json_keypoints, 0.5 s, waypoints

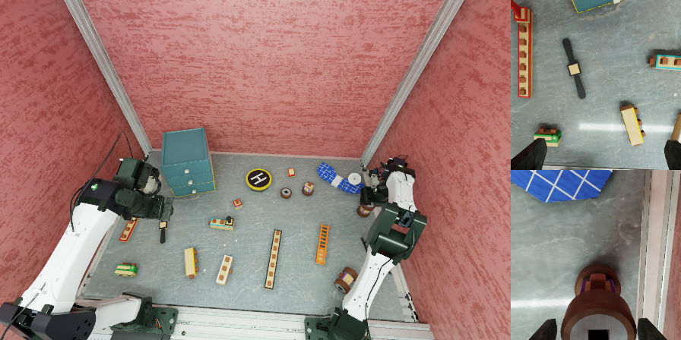R 444 -496 79, 16 0 -99, -4 -100 -1, 65. L 261 278 259, 36 1 -93, 0 -100 0, 94. Camera -78 -48 896, 63 3 -77, 6 -100 1
{"right": {"points": [424.2, -495.6, 197.4, 445.4, -453.4, 79.2, 441.9, -538.1, 78.8]}, "left": {"points": [218.4, 277.5, 370.6, 261.5, 221.4, 258.3, 261.0, 335.0, 258.8]}}

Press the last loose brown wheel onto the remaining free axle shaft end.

{"right": {"points": [419.6, -494.0, 234.3, 439.9, -448.8, 116.2, 437.4, -538.3, 115.4]}, "left": {"points": [218.6, 277.5, 370.6, 261.5, 221.5, 258.1, 261.0, 335.1, 258.7]}}
